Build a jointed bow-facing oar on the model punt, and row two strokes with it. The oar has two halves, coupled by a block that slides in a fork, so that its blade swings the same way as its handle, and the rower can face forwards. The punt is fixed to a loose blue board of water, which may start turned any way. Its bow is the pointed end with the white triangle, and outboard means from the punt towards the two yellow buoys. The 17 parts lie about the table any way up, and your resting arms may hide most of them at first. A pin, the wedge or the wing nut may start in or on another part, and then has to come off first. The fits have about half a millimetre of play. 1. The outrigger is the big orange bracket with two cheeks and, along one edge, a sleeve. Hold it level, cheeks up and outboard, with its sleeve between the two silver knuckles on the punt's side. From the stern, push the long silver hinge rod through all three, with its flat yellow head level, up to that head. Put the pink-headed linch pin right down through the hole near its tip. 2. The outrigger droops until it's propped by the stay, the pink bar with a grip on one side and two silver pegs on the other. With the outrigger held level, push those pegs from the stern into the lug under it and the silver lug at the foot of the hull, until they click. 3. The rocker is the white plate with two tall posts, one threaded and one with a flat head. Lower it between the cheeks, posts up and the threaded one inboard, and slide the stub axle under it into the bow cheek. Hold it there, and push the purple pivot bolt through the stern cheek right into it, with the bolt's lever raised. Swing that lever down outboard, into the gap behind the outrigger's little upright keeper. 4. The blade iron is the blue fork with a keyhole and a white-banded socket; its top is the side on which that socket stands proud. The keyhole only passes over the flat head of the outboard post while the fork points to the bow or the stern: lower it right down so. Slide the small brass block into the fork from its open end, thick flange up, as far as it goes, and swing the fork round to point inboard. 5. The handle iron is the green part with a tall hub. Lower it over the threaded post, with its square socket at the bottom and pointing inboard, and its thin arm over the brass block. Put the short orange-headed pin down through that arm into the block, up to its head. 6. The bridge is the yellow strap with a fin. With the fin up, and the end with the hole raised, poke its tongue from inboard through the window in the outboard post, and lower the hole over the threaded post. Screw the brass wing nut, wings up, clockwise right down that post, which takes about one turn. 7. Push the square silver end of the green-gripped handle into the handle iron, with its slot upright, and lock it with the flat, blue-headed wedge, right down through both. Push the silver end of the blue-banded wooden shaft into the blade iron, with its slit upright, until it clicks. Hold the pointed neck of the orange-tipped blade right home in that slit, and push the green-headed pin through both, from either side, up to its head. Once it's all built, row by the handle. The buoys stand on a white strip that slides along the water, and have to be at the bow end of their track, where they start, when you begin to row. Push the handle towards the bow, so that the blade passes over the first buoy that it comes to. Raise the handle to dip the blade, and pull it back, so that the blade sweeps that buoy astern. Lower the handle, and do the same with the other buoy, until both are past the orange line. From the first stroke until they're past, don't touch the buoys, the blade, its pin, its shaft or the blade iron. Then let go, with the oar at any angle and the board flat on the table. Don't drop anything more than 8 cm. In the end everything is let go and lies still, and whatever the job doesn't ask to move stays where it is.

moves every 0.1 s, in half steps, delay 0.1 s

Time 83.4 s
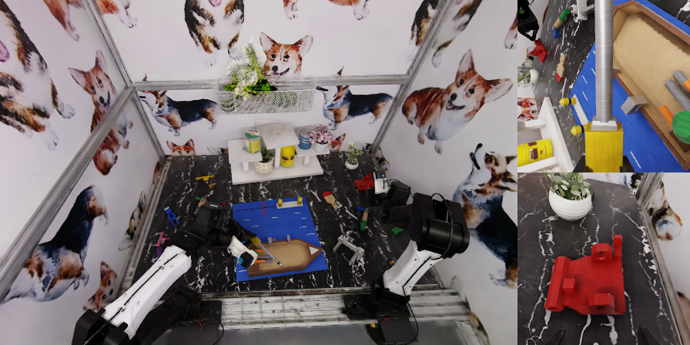C548 R625698400514547587597477497043 L493676332578558524460576449019

L498504499
hold
hold
L498504499
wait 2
R504516513
R506528523497500501500
R508530531
R507518533
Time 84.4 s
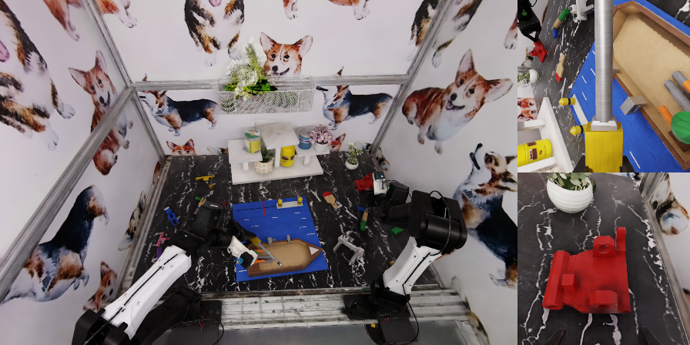C548 R626703402513550585598479498043 L493676332578558524459576449019

R508504531
R507498531505500498500
R503496524
R501496523
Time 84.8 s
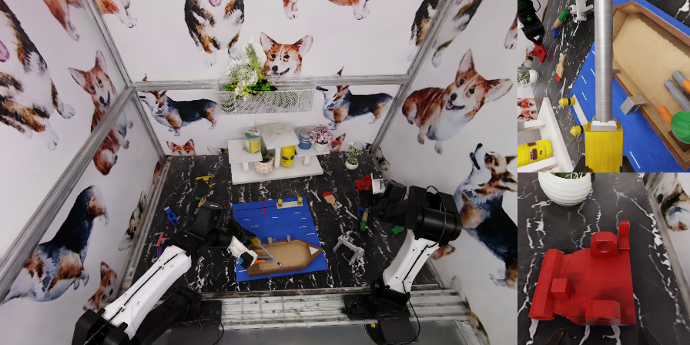C548 R627706406513550585598478497043 L493676332578558524459576449019

R499500520
R499504520
R500504522
R501498521
